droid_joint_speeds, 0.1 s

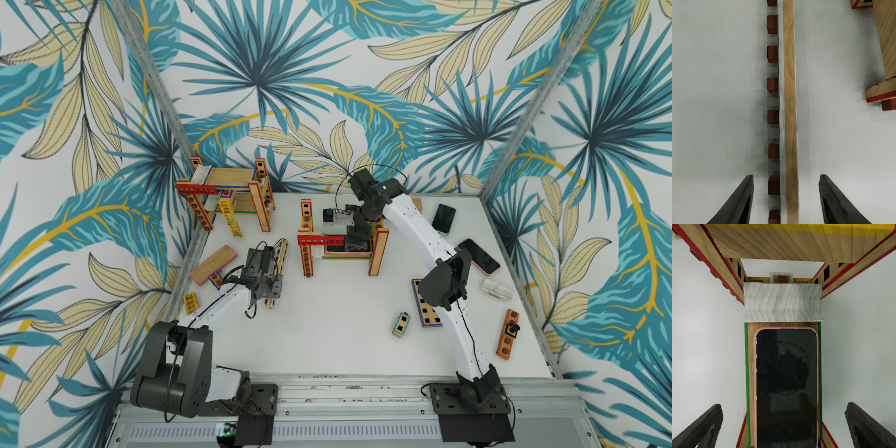R joints 33 138 148 -81 -15 -56, 422 13 169, 11 40 -91, 99 -1 11, 93. L joints -11 77 38 -20 -2 -4, 309 254 59, 50 -6 -87, -10 -99 0, 48. Camera -114 65 896, 62 -2 -78, -1 -100 2

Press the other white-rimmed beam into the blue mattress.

[0.00, -0.01, -0.04, 0.02, 0.00, 0.00, 0.00, 0.00, 0.00, 0.01, -0.01, -0.01, -0.01, 0.48]
